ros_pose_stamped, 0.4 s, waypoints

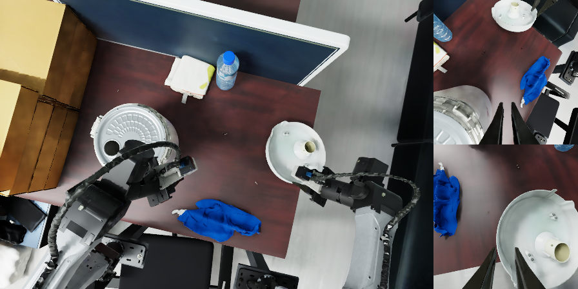R 369 -260 104, 7 59 -81, 97 -23 -9, 30. L 307 85 217, 19 -51 -84, -81 -57 16, 14. Camera 375 6 836, 6 0 -100, 22 -97 1
right_pose: {position: {x: 0.3691, y: -0.2597, z: 0.1043}, orientation: {x: -0.753, y: -0.580, z: -0.215, w: 0.222}}
right_gripper: {position: 0.0302}
left_pose: {position: {x: 0.3066, y: 0.0849, z: 0.2175}, orientation: {x: 0.861, y: -0.422, z: 0.206, w: 0.193}}
left_gripper: {position: 0.0142}

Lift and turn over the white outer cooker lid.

right_pose: {position: {x: 0.3625, y: -0.2503, z: 0.1062}, orientation: {x: -0.743, y: -0.581, z: -0.214, w: 0.252}}
right_gripper: {position: 0.0296}
left_pose: {position: {x: 0.3182, y: 0.0133, z: 0.2052}, orientation: {x: 0.911, y: -0.241, z: 0.078, w: 0.326}}
left_gripper: {position: 0.0138}
